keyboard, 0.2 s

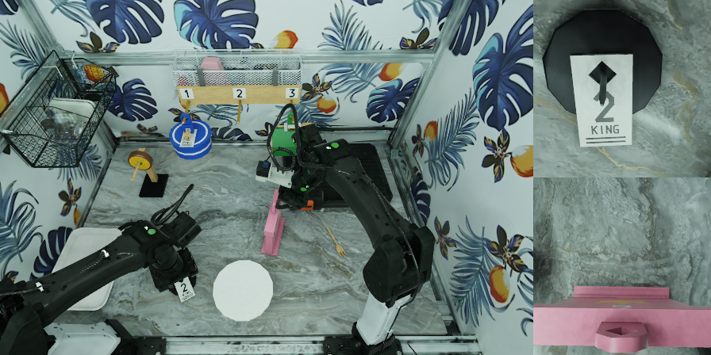R 39 673 468, -49 87 12, 21 -1 98, 47. L -232 804 296, 3 100 4, 87 -5 49, 55. Camera 898, 0 78 63, 100 0 0

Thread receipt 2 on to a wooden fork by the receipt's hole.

L> a1 f5 s2
